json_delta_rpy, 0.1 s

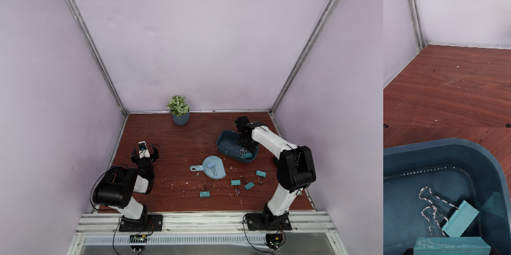R 369 -268 102, 24 -31 -92, -67 -74 7, 50. L 354 333 119, 94 32 -12, 31 -95 -9, 87. Camera -122 53 874, 64 1 -77, -1 -100 -1

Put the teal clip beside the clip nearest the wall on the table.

{"right": {"position": {"x": -4.2, "y": 1.2, "z": 1.7}, "rotation": {"roll": -0.2, "pitch": 0.0, "yaw": 0.6}, "grip": 0.52}}
